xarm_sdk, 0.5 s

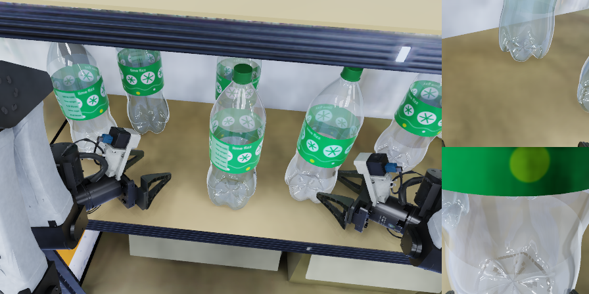R 314 -179 49, 57 80 -19, 81 -58 2, 70. L 317 189 53, 74 -64 -22, -64 -77 7, 91. Camera -93 26 549, 70 4 -72, 9 -100 3
right.set_servo_cartesian([314.0, -178.8, 48.6, 173.4, -79.1, 61.0])
right.set_gripper_position(646)
left.set_servo_cartesian([317.0, 189.2, 53.5, 162.5, -76.4, -22.7])
left.set_gripper_position(843)

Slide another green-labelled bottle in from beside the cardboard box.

right.set_servo_cartesian([310.6, -147.8, 51.5, 178.0, -78.6, 57.3])
right.set_gripper_position(648)
left.set_servo_cartesian([305.7, 279.7, 73.9, 174.6, -75.6, -14.8])
left.set_gripper_position(850)
